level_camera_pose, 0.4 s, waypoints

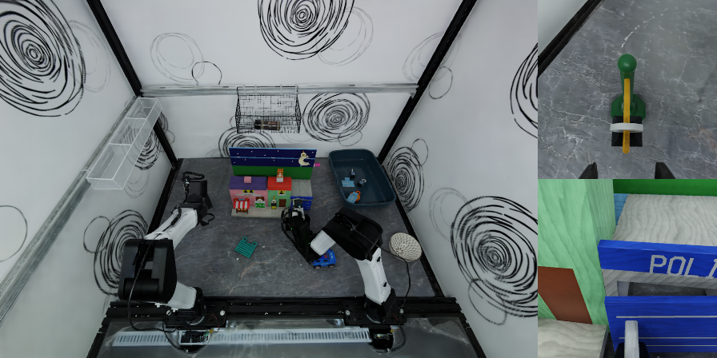R 112 852 522, -8 32 94, 100 0 8, 7. L -305 766 510, -36 70 62, 87 1 50, 36. Camera 890, 0 77 64, 100 0 0
R528713380492532594600500508007 L424692378464570562587501550036

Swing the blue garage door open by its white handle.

R530717372465546582592498540004 L424692378464570562587501550037
